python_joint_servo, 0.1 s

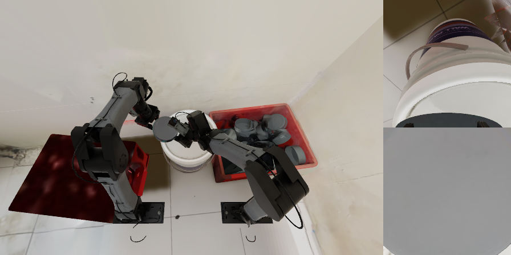R joints 34 102 56 -1 -22 -22, 334 71 79, 31 66 -68, 90 -43 -1, 51. L joints -2 118 99 -74 9 -68, 384 192 97, -4 -15 -99, 91 -40 3, 51. Camera 52 5 728, 44 0 -90, 0 -100 0
right.servo_j([0.592, 1.777, 0.981, -0.023, -0.388, -0.379])
right.gripper.move(0.051)
left.servo_j([-0.035, 2.053, 1.730, -1.283, 0.152, -1.183])
left.gripper.move(0.051)

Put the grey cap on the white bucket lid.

right.servo_j([0.496, 1.747, 0.928, -0.044, -0.462, -0.463])
right.gripper.move(0.050)
left.servo_j([-0.141, 2.122, 1.759, -1.286, 0.232, -1.275])
left.gripper.move(0.050)
